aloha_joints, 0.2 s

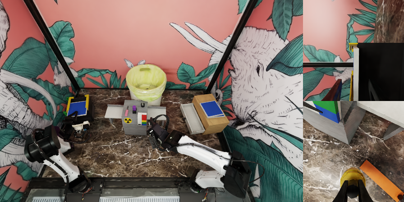R joints 53 74 54 -41 15 24, 223 -81 142, 49 21 -85, 41 -91 1, 17. L joints 35 106 24 81 43 91, 382 423 140, 99 -16 -1, -1 0 -100, 43. Camera -122 -35 904, 63 -3 -77, -1 -100 3
[0.604, 1.845, 0.420, 1.416, 0.748, 1.588, 0.46, 0.931, 1.295, 0.937, -0.714, 0.267, 0.422, 0.18]

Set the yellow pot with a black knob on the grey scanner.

[0.604, 1.845, 0.420, 1.417, 0.748, 1.588, 0.45, 0.987, 1.377, 0.994, -0.613, 0.334, 0.484, 0.00]
